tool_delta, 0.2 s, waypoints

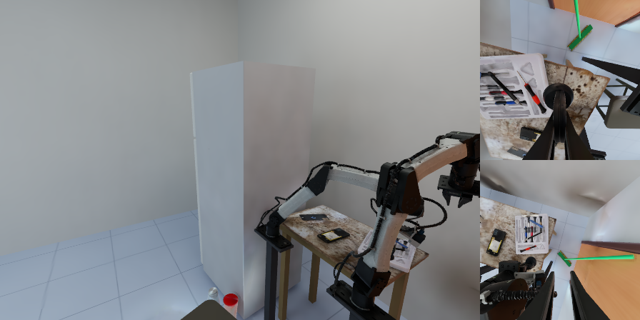R 729 334 726, 29 90 33, 74 0 -67, 23. L 567 540 789, 7 100 -2, -72 3 -69, 11. Camera 648, 0 24 97, 100 0 0

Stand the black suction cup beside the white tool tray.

R500500500500500500499 L502512538497497507495
